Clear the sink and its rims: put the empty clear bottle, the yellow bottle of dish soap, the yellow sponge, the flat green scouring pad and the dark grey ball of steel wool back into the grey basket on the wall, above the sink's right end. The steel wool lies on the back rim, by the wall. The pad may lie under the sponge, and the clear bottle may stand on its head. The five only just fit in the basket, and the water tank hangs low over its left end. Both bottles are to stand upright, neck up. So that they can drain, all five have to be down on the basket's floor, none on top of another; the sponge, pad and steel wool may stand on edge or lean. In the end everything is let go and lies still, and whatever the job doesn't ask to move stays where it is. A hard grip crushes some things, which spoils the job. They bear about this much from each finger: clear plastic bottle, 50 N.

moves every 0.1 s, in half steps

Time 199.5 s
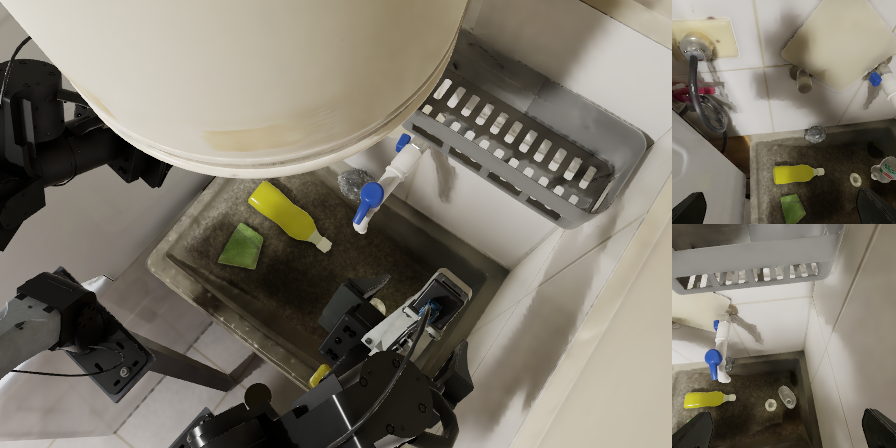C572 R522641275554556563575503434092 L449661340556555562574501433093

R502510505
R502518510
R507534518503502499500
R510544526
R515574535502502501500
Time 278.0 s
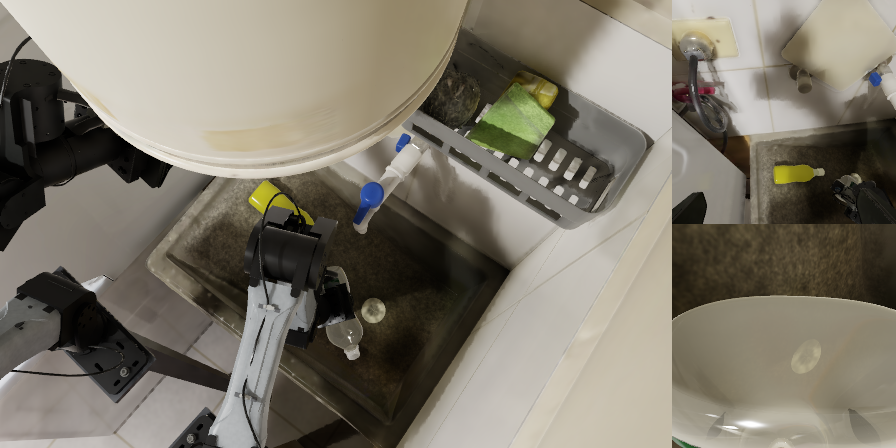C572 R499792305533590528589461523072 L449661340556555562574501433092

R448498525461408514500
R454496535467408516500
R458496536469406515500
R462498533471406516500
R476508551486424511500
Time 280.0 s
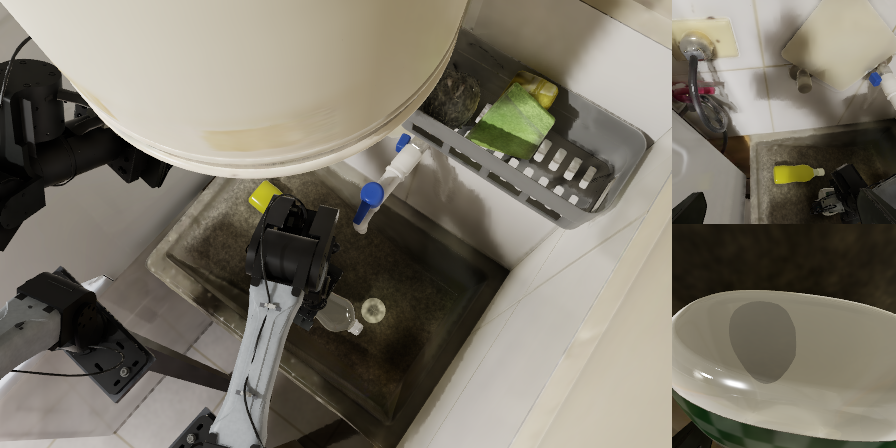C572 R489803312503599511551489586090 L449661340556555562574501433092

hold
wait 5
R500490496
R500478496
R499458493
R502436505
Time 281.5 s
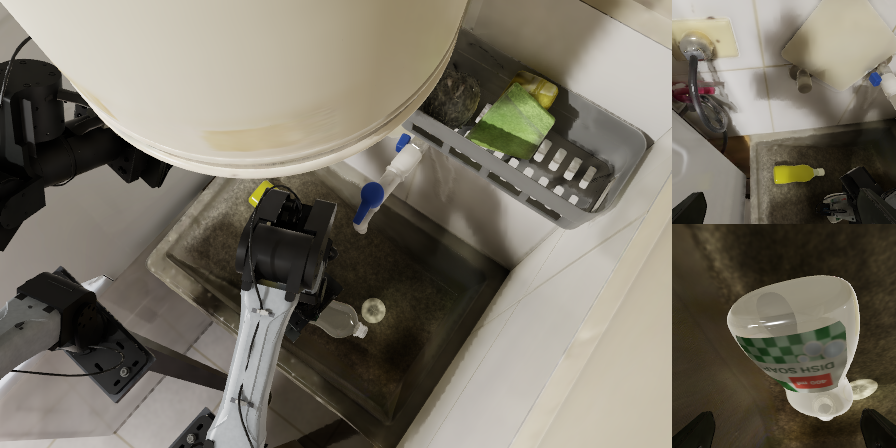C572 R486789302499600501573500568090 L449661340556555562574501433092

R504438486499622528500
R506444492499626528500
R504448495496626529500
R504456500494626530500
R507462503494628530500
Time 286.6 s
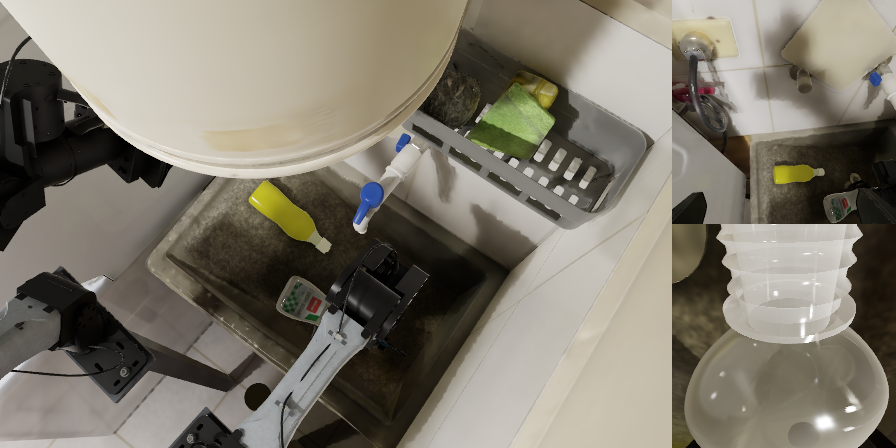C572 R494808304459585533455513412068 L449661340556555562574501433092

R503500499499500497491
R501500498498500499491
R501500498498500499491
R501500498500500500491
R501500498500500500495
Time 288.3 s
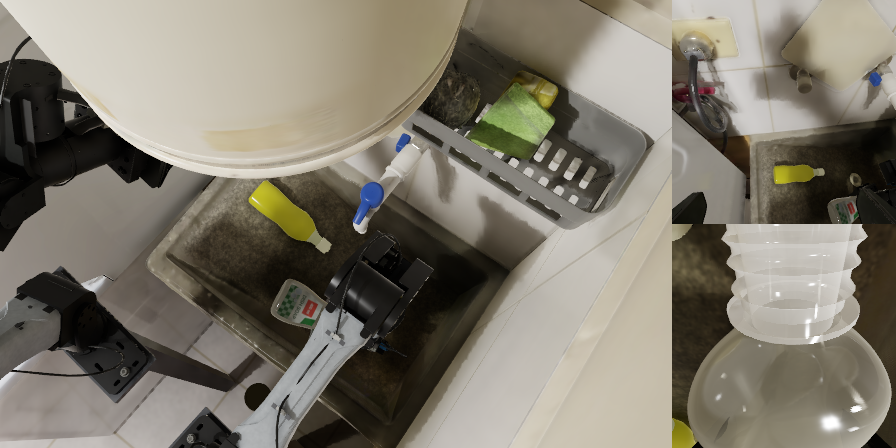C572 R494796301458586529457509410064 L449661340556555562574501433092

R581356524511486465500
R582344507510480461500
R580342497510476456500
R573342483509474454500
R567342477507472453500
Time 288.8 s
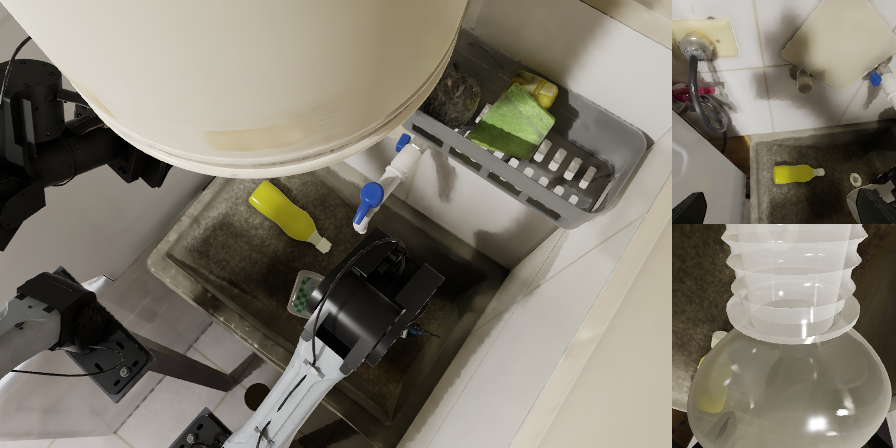C572 R505765299474593528471520406064 L449661340556555562574501433092

R562344472508472451500
R562344472509472449500
R558342473507472449500
R555342474507472449500
R555340483508472447500
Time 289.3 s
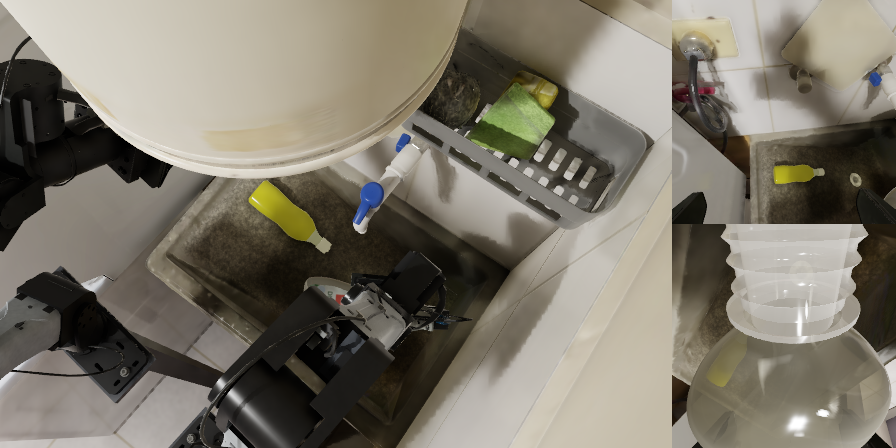C572 R514733293496596529494529404064 L449661340556555562574501433092

R553340488508472447500
R550340491508474447500
R550336495509474445500
R557328503511476444500
R561318509515476441500
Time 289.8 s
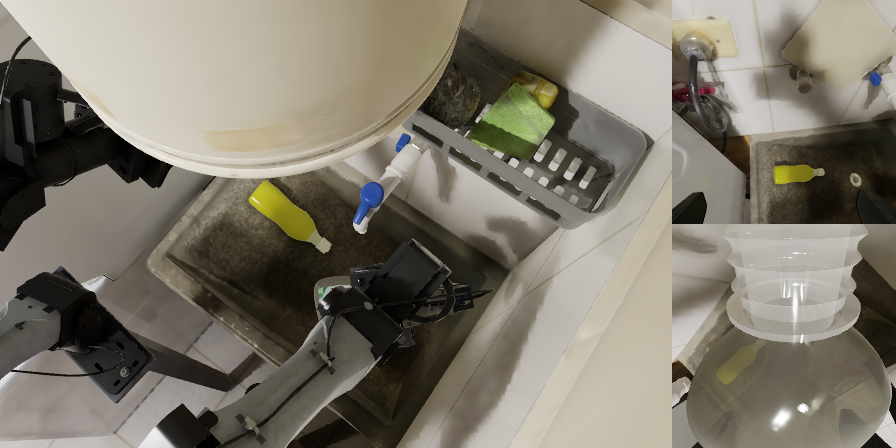C572 R520702291519592535519531407064 L449661340556555562574501433092

R560314508515478441500
R557314505512478442500
R556314502512480442500
R555314500512482442500
R551312498512482442500
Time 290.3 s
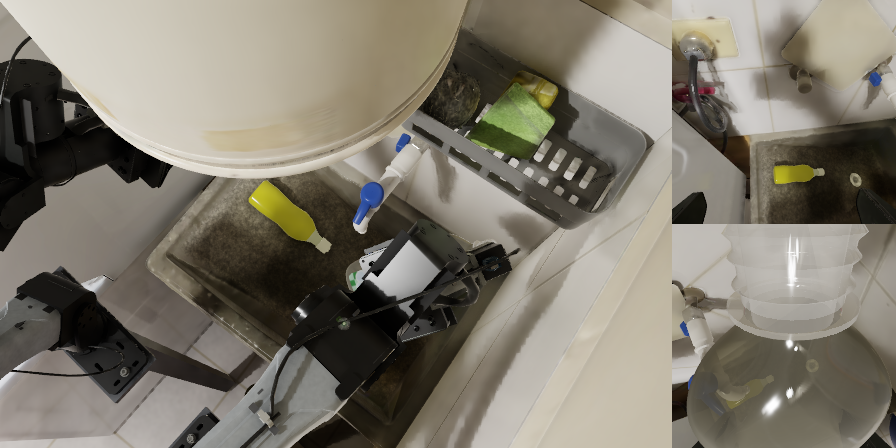C572 R529669293541578546541529414064 L449661340556555562574501433092

R546310498511484444500
R544308499511484444500
R543308501512484442500
R543308506512486442500
R541312511511488444500
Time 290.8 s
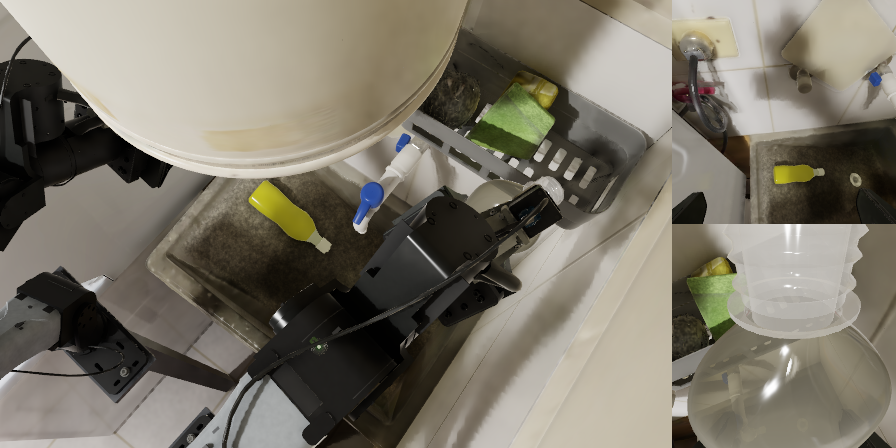C572 R538633295559556558558520421064 L449661340556555562574501433092

R550320526511490444500
R558330536511494444500
R572352555514496447500
R577372568515496450500
R579418569510498461500
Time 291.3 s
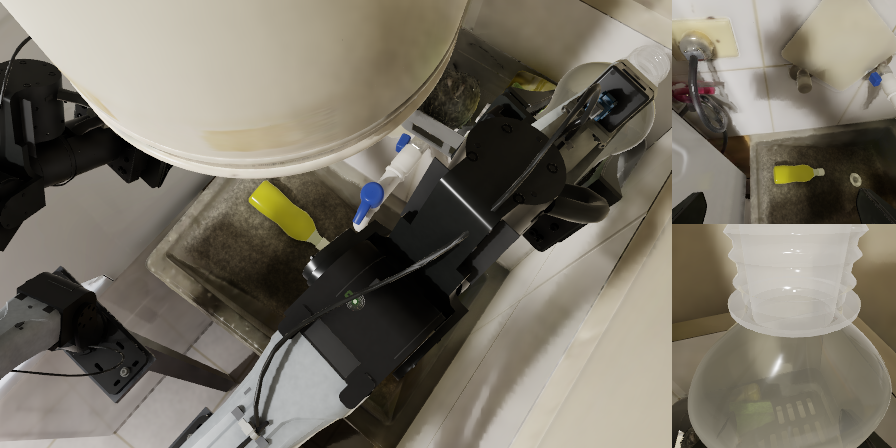C572 R553604308571526566566507426064 L449661340556555562574501433092

R577454564506500470500
R567480551503500477500
R559490541503500482500
R532482521503500488500
R511470505504500491500
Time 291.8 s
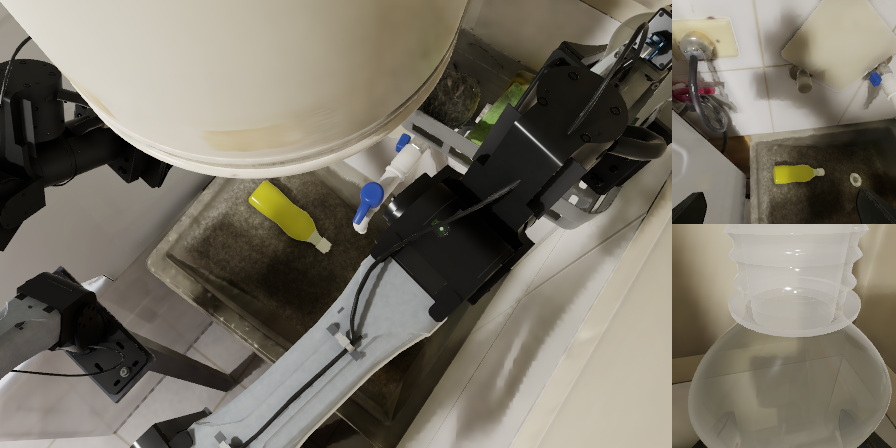C572 R565608319572521566567501426064 L449661340556555562574501433092

R501456494507500490500
R498456490507502490500
R498460490506502492500
R498460490506502492500
R497466492506502492500
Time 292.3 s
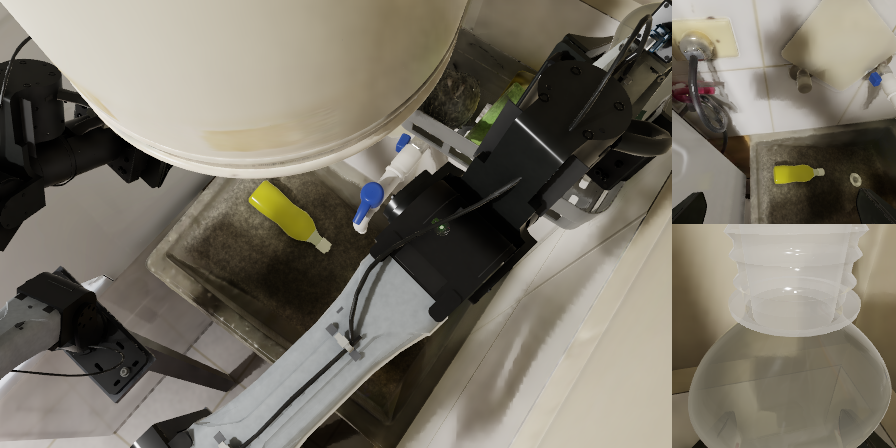C572 R565604319572518567568501426064 L449661340556555562574501433092

R499480493502502494500
R499488493
R498490495
R498490495
R498492495
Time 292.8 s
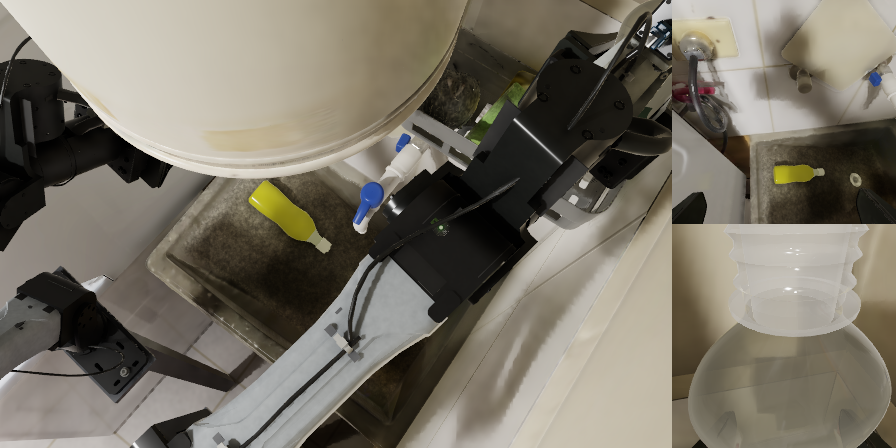C572 R566603319573517566567500426064 L449661340556555562574501433092

R497494497
R497496497
R497496497
R497496497
R497496497
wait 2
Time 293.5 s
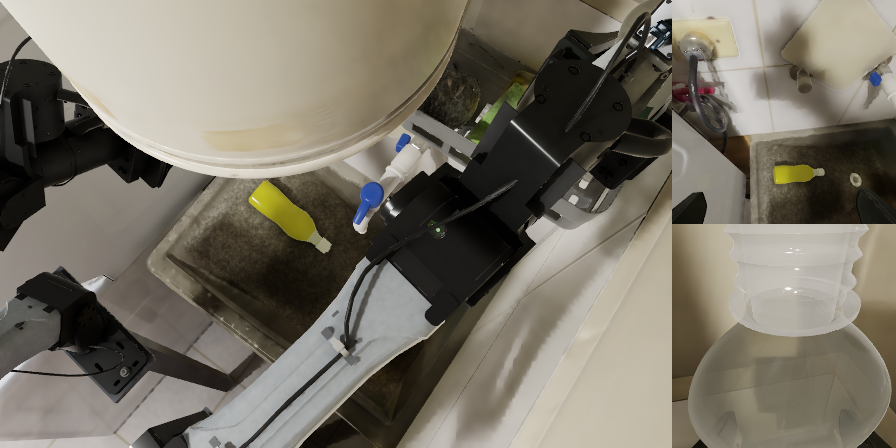C572 R565602318573516566567500426064 L449661340556555562574501433092

hold
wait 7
R510520507
R521538511500498500500
R530560517
R532582522496496505500
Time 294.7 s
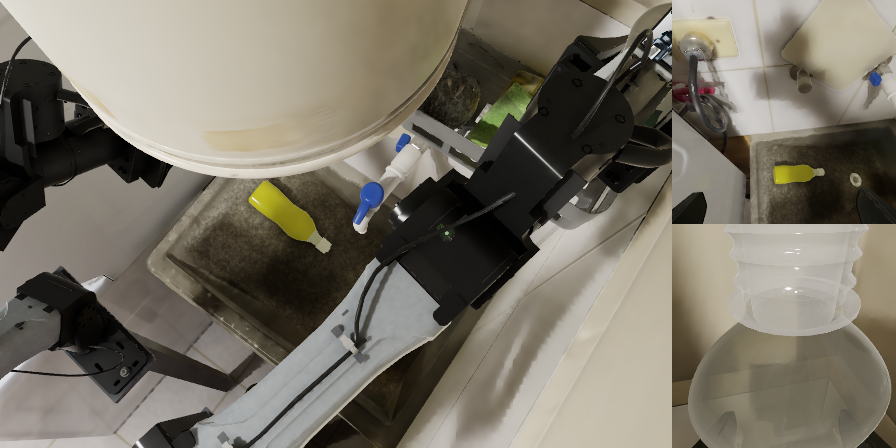C572 R568604318575512565566500425064 L449661340556555562574501433092

R525590524493494506500
R522598525493494506500
R516606524492494508500
R511604520492494508500
R505584518493494506500
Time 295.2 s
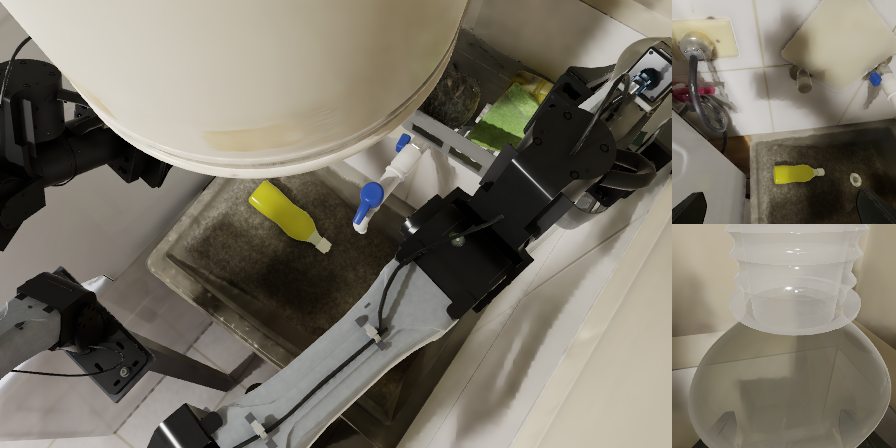C572 R571617320574513566566499425064 L449661340556555562574501433092

R503572514495494507500
R502562512496496505500
R500560509496496505500
R500554509496496505500
R501542507496496505500
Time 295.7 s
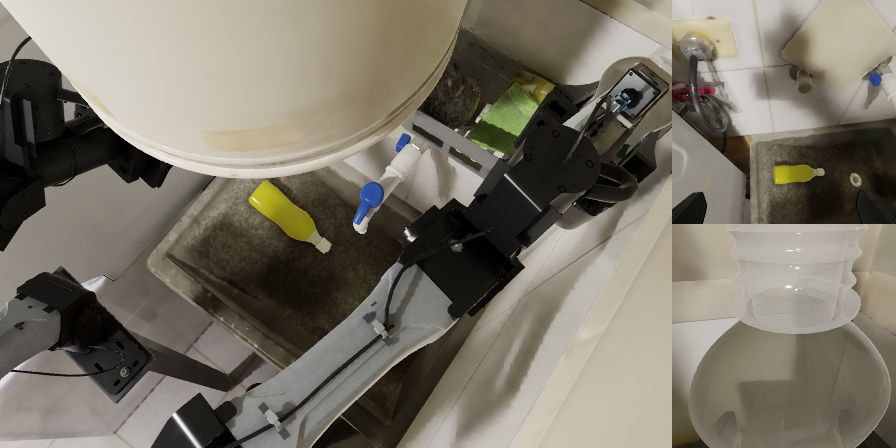C572 R571624321573514566567499426064 L449661340556555562574501433092

R501536507
R501538507
R502542505
R500546504
R499542506
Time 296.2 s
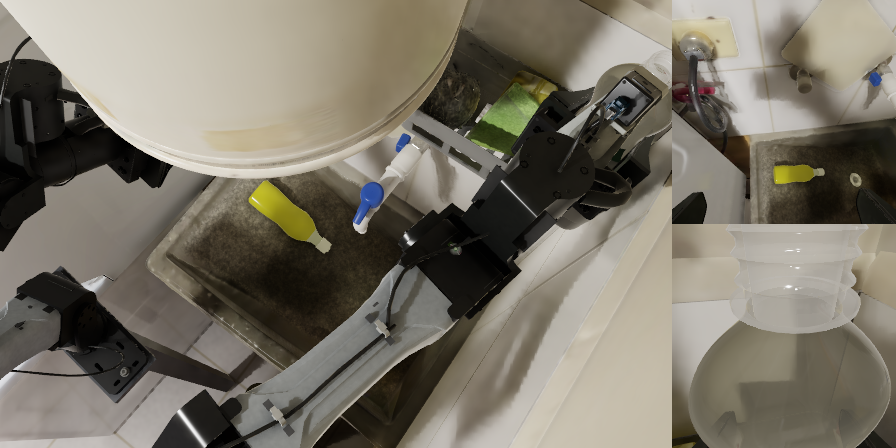C572 R571627321573514567567499426064 L449661340556555562574501433092

R500536504
R500528504
R499526506498498504517
R499524506498498504517
R499526506498498504509
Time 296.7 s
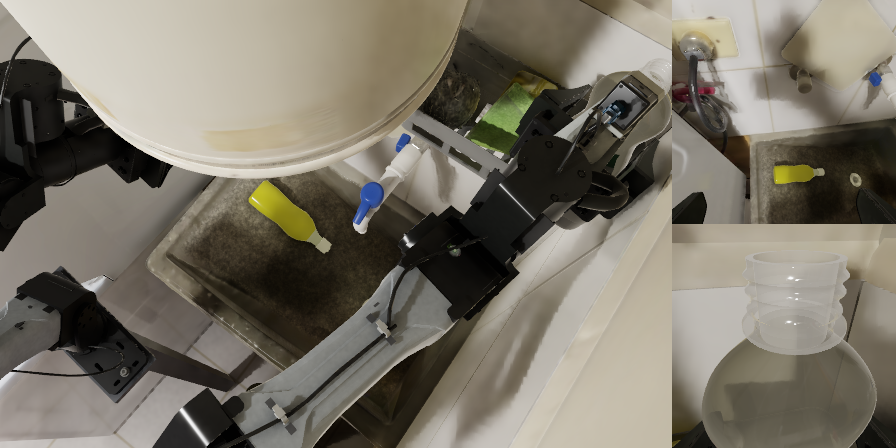C572 R571628321573514567567499426080 L449661340556555562574501433092

R500524504
R500518504
R500512504
R502508505
R502508505
R502508505
R501508503
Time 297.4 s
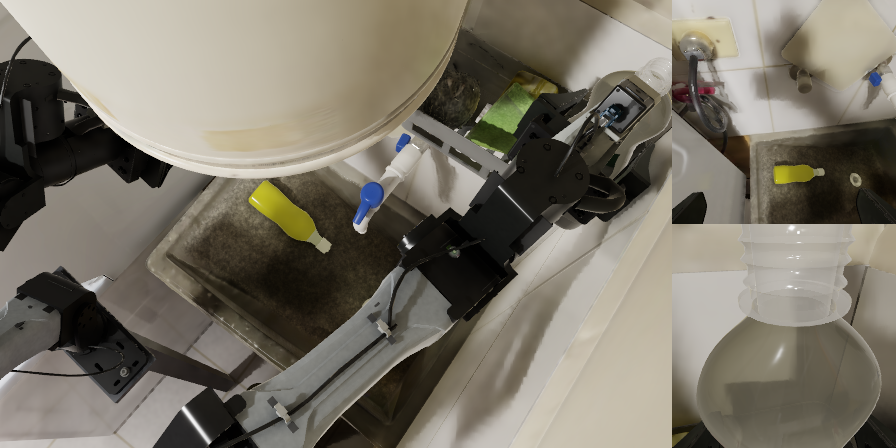C572 R571630321573515567567499426080 L449661340556555562574501433092

R501508503
R501506503
R501506503
hold
hold
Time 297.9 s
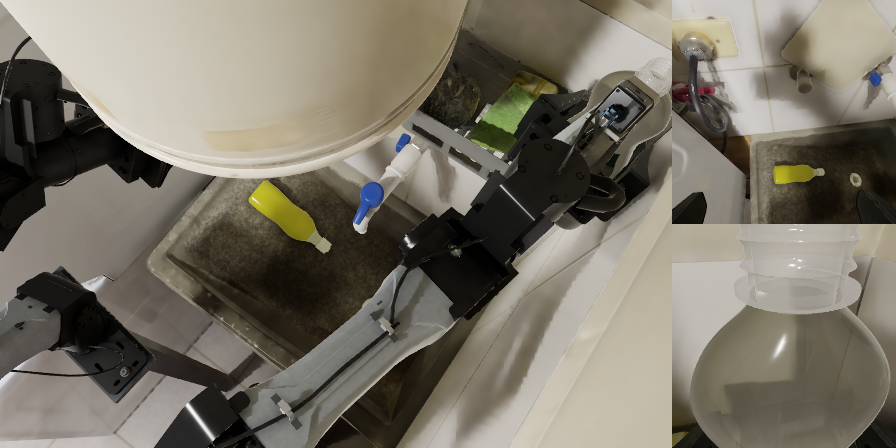C572 R571631321573516567568499426080 L449661340556555562574501433092

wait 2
R492492494
R484488487
R472478475
R459462463
R448442454
R445436450505500493500
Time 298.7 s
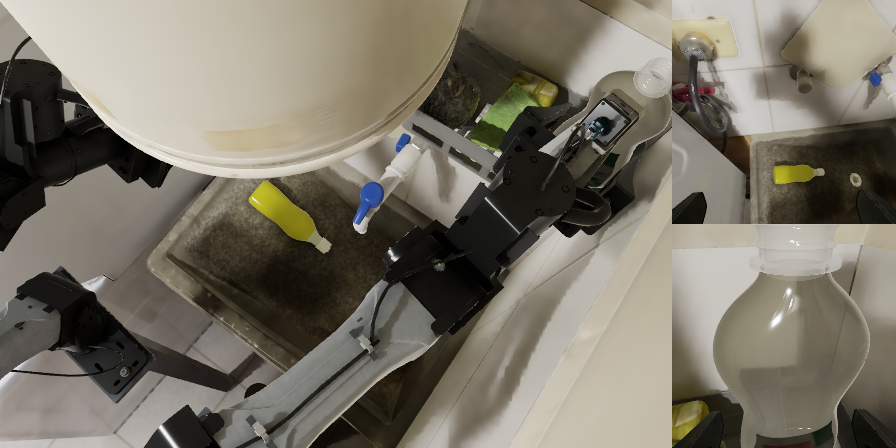C572 R566631317572518567568500427080 L449661340556555562574501433092

R443446451501498498505
R441458455497496503505
R436468452491494507500
R431470448487490510500
R431470442486488513500
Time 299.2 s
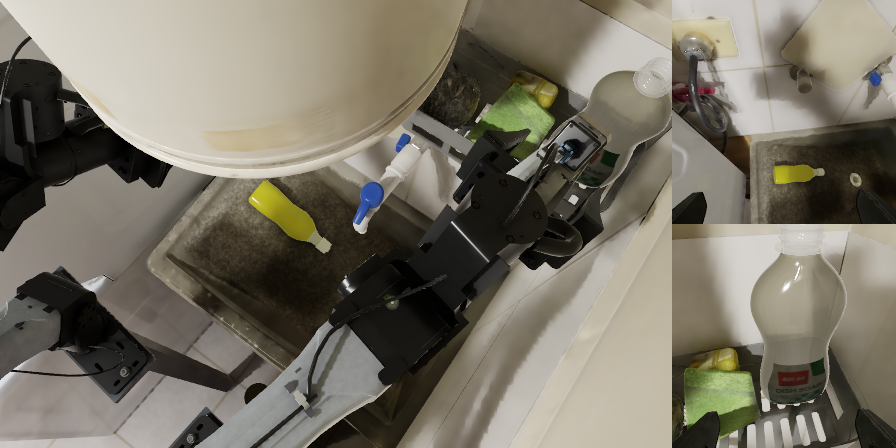C572 R554631308567533567570501429084 L449661340556555562574501433092

R432462440484484511500
R455446463496488500500
R472436484505490489500
R483444493506494487500
R490456493502496490500
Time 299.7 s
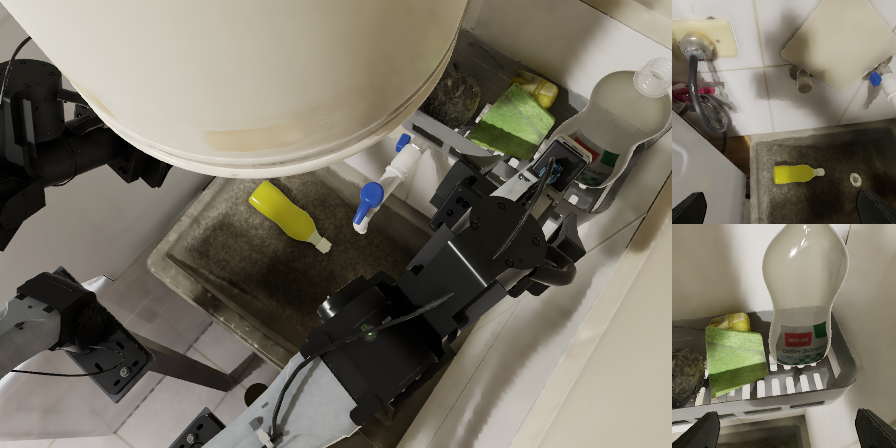C572 R548630302561541568574502432084 L449661340556555562574501433092

R491456492502498490500
R492456492504498491500
R492464492504498491500
R494476493502500494500
R497488497
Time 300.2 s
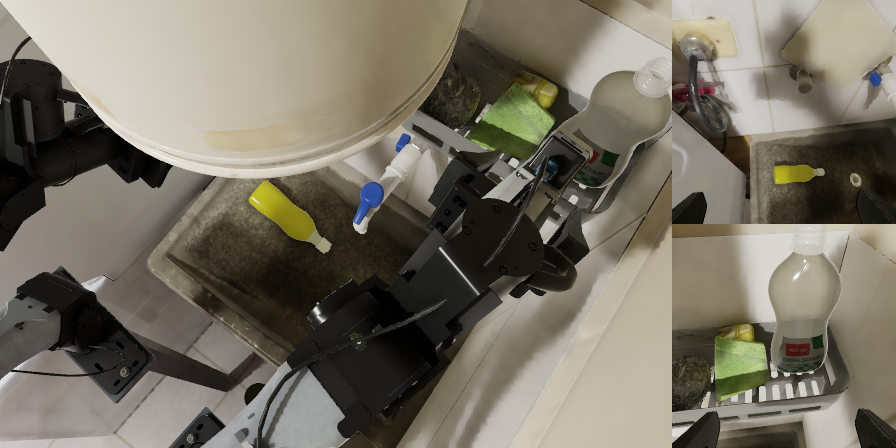C572 R547625301562537569574500433084 L449661340556555562574501433092

hold
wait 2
R488528493500504509500
R474552484500510515500
R457592473501516529500
R451620468501522538500
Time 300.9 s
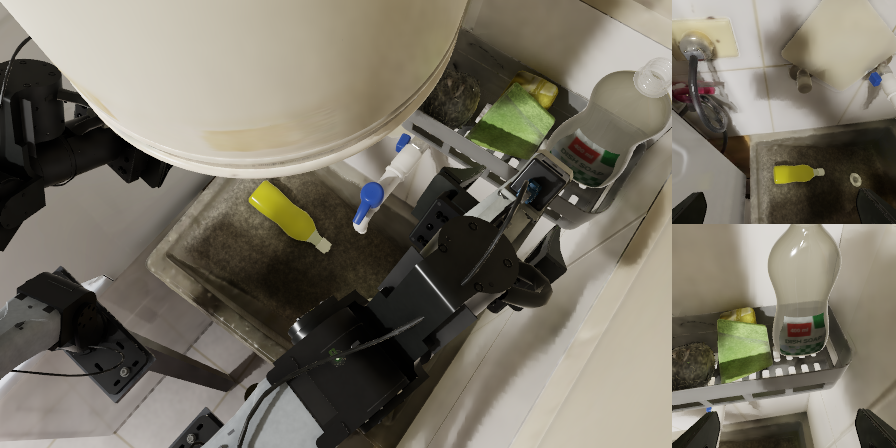C572 R542630298562540568572505431084 L449661340556555562574501433092

R443644466501526544500
R438656462499528548500
R437660460498532549500
R439660460500536550500
R436660468498538549500
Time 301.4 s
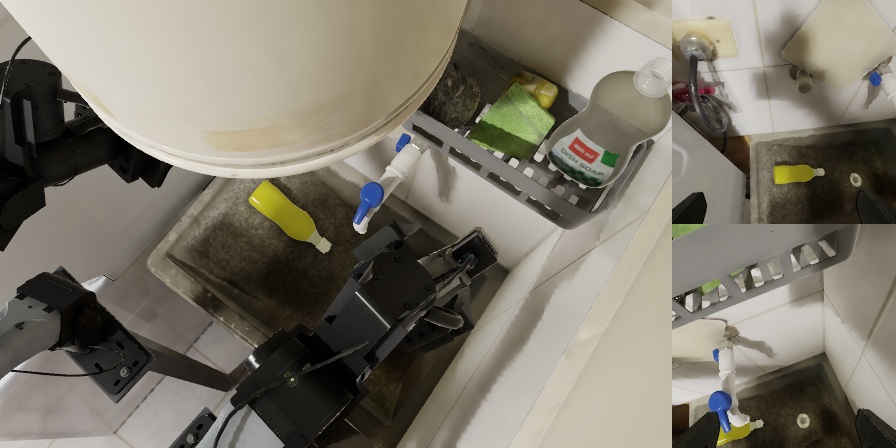C572 R528658292556559559558523422084 L449661340556555562574501433092

R432662471497540551500
R430660476497542551500
R426658479497544551500
R424654489497546551500
R424652500498546549500
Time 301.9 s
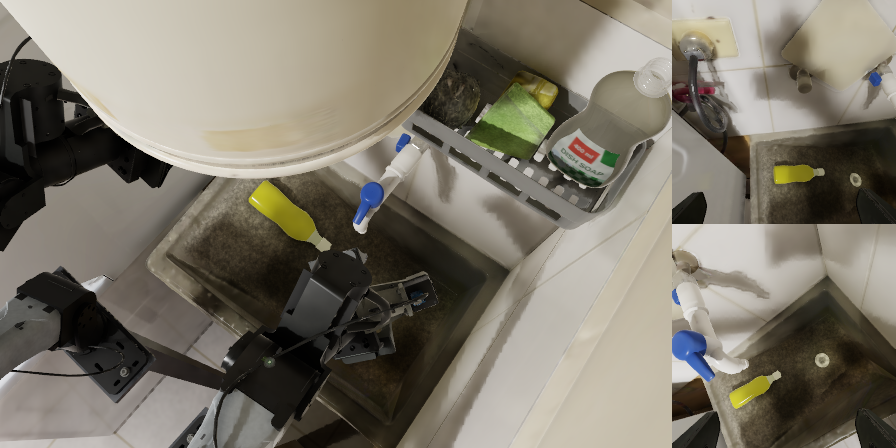C572 R511687291543576548532537413084 L449661340556555562574501433092

R421654511497546551500
R417656516495546552500
R414654522490546552500
R412654523488546554500
R414646528486546553500
